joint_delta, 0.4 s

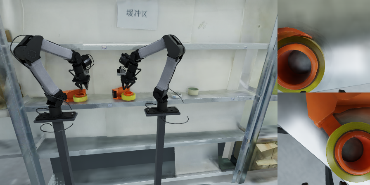R joints 49 71 49 -43 4 7, 190 -98 110, 30 28 -91, 66 -75 -1, 35. L joints -36 67 46 -47 -10 -25, 227 190 103, 39 -5 -92, -16 -99 -1, 35. Camera -841 -55 435, 94 -12 -33, -13 -99 0

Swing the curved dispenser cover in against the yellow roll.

R562553537515607464465 L426421489421480433557
